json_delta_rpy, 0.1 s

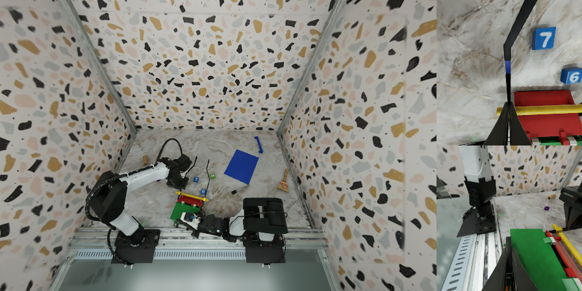R 55 88 84, 21 94 -26, 97 -22 0, 9. L 239 127 58, 7 -5 -100, -25 -97 3, 4. Camera -133 -52 872, 64 -3 -76, 0 -100 4

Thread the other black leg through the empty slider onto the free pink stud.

{"right": {"grip": 0.00}, "left": {"position": {"x": 0.2, "y": -1.4, "z": 0.1}, "grip": 0.00}}
